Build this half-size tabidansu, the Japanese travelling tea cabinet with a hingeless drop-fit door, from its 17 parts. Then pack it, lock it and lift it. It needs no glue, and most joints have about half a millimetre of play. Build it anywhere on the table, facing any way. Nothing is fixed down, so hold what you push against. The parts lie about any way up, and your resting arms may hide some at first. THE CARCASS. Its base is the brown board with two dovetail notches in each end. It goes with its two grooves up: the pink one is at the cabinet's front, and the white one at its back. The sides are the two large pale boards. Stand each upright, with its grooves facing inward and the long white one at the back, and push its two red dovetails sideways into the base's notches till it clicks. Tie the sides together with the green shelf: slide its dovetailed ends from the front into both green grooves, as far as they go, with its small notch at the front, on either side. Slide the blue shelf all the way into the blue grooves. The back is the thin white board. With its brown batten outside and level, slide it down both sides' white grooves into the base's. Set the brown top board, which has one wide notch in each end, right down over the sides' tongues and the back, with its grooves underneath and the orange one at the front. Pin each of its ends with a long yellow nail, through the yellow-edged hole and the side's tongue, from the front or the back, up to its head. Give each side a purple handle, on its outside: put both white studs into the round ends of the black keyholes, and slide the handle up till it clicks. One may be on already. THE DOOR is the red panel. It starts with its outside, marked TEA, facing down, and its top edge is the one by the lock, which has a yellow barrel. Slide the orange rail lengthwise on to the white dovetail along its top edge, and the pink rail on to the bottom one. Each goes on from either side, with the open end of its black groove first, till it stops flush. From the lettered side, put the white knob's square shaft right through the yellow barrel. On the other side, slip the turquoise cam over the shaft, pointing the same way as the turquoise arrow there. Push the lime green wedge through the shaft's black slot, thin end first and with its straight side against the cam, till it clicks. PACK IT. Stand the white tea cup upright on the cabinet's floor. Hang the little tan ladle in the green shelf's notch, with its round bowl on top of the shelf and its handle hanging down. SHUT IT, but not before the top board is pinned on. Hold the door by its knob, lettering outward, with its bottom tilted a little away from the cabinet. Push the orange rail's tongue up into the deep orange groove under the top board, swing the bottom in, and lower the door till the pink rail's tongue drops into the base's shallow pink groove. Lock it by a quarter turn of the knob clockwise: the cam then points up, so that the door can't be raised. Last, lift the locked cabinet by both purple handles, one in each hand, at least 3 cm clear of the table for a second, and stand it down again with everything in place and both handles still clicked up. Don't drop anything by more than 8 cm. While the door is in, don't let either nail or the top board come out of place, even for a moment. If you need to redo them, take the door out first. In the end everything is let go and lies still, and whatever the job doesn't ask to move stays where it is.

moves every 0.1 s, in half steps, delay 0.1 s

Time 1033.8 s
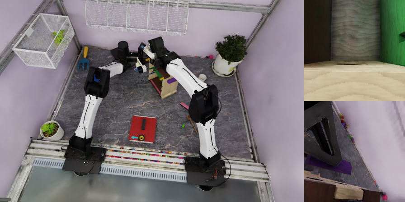C560 R516673420503560580551431551000 L511687430600499501501600501013

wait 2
L502500498
L504500496
L504500496500502500490
L504494496
L506492495
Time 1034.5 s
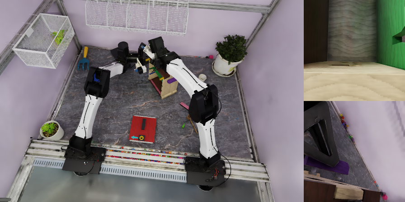C560 R516673420503560580551431551000 L511689430600499501501600499013

L504492498
L504492498
L504492498
L504492498
L504492498
L504492498
L504492498
L502492500
L500492500
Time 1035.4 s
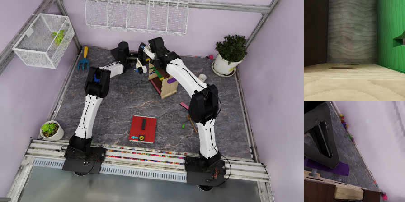C560 R516673420503560580551431551000 L511689429600499501501600499013

L500492500
L500494500
L500494500
L500494502
L500494502
L500494500
L500494500
L500494502
L500494500
L500494500
L500494500
L500494500
L500496500
L500496500
L500494500
L500496500
L500496500
L500494500
L500494500
L500494500
L500496498
hold
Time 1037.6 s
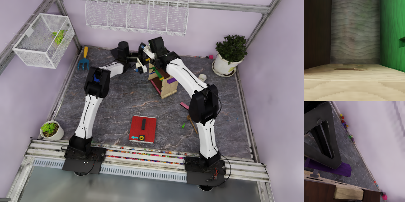C560 R516673420502560580551431551000 L511687429600499500501600501013

L502502498
L502506498
L502508496
L502508496
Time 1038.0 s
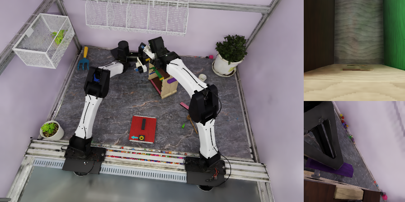C560 R516673420502560580551431551000 L512686429600499500501600501013

L502510496
L501510494
L501512494
L502510496
L502508496
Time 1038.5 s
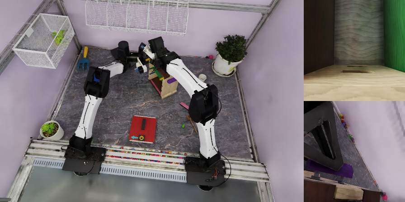C560 R516673420502560580551431551000 L512686429600499501501600501013

L502508496
L502508496
L502508496
L502506496
L502504496
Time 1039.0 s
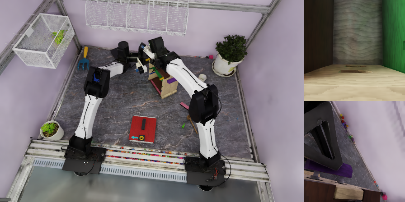C560 R516673420502560580551431551000 L512687429600499501501600501013

L502504496
L502504496
L502502498
L502502498
L502502498
L502502498
L502502498
L502502498
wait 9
L502504498
L502504498
L502504500
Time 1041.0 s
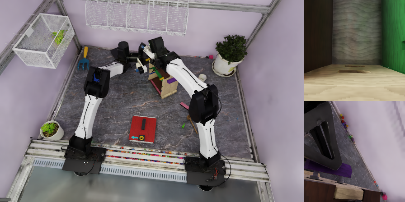C560 R516673420503560580551431551000 L512687429600499501501600500013

L502506498
L502506498
L502506498
L502506498
L502506498
L502506496
L502506496
L504506496
L504506496
L502506496
L502506496
L502506496
L502506496
L502506496
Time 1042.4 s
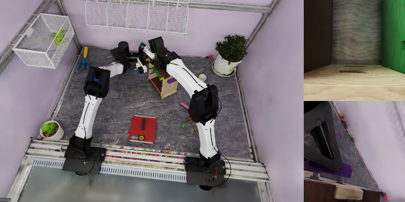C560 R517673420503560580551431551000 L512687429600499501501600500013

L502506496
L502506496
L504506496
L502506496
L502506498
L502506498
L502506500
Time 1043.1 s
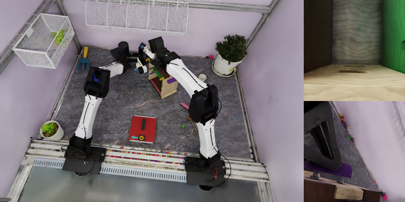C560 R517673420503560580551431551000 L512687429600499501501600501013

L502506500
L502506500
L500506500
L500506500
L502506500
L502506500
L500506500
L502504500
L500506500
L500506500
L500506500
L500506500
L502506500
L500504500
L500506500
L502506500
L502506502
L500508500
L498510498
L500510500
L502510502
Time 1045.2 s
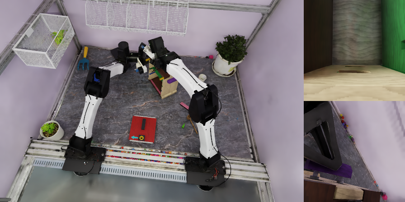C560 R517673420503560580551431551000 L512687429600498501502600502013

L500510500
L500510500
L500508500
hold
L496502502
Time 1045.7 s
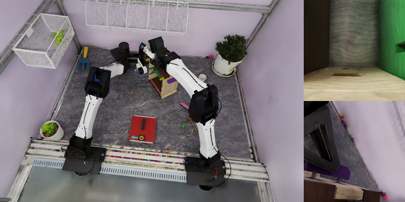C560 R517673420503560580551431551000 L512688428600499500501600501013

L496500502
L496502502
L496502502
L496502502
hold
L498500502
L500498502
L500498500
L502498498
L502498496
L501498494
L505498493
L507498491
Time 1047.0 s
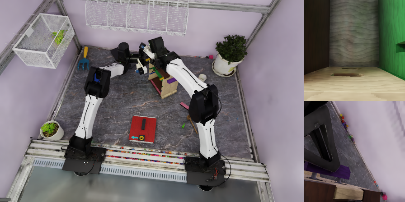C560 R516673420502560580551431551000 L512688428600498501502600502013

L507498491
L507498489
L507498489
L507498489
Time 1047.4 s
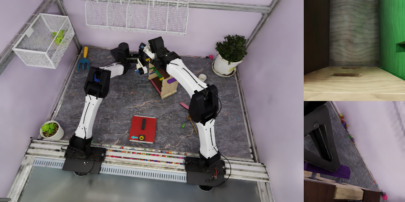C560 R516673420502560580551431551000 L512688428600498502502600502013

L509498489
L509498487
L507498487
L507498489496504502490
L509498487496504502490
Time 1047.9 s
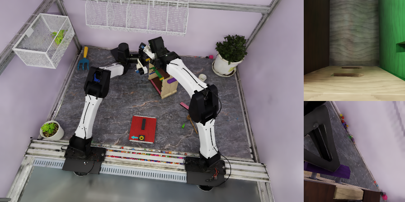C560 R516673420502560580551431551000 L512688428600498503502600502013

L509498487496504502490
L509498489496504502490
L509498487496504502490
L509498487496504502490
L509498487496504502490
L509498489496504502490
L509496489496504502490
L509494489496504502490
L509492491496504502490
L509492489496504502490
L509492489496504502490
L509492489496504502490
L509492489496504502490
L509492489496504502490
L509492489496504502490
L509492489496504502490
L509494489496504502490
L509492489496504502490
L509492489496504502490
L509492489496504502490
L509492489496504502490
L509492489496504502490
L511490491496504502490
L511488491496504502490
L511486491496504502490
L511486491496504502490
L509486489
L511486489
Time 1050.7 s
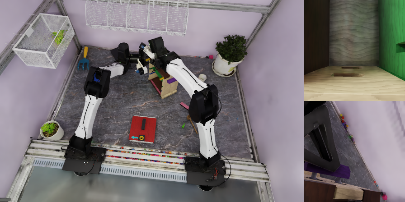C560 R517673420502560580551431551000 L512688428600498503502600502013

L509486489
L511486489
L511486489
L511486489
L511486489
L511486489
L511486489
L511486489
L511486489
L511486491
L511484491
L511482491
L511480491
L511480491
L511480489
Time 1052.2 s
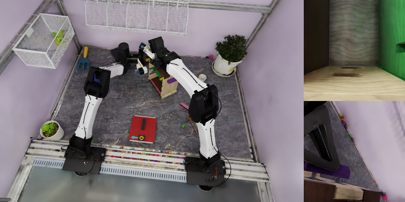C560 R517673420502560580551431551000 L512688428600499503501600501013

L511480491
L511480491
L511480491
L511480491
L511480491
L511480491
L511480491
L511480491
L511480491
L511480491
L511476489
L513472487
L513474487
L513476487
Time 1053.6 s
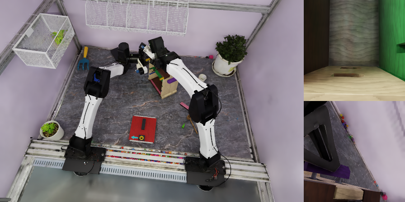C560 R517673420503560580551431550000 L513688428600499501501600500013

L504476500
L504476500
L504476500
L504476500
L504476500
L504476500
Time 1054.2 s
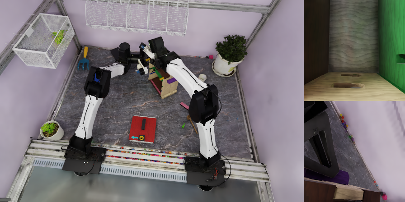C560 R517673420503560580551430550000 L513688427600499500501600500013

L504478500
L502478500
L502478500
L502478500
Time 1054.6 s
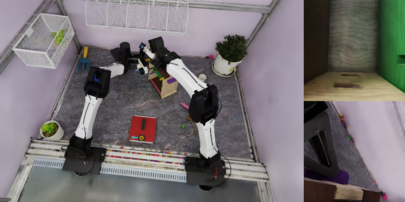C560 R517673420503560580551430550000 L513688427600500500500600498013

L502478500506500497490
L502478500506500497490
L502480500506500497490
R503522492494500497500 L502480500506500497490
R508542485485500494500 L502482500506500497490
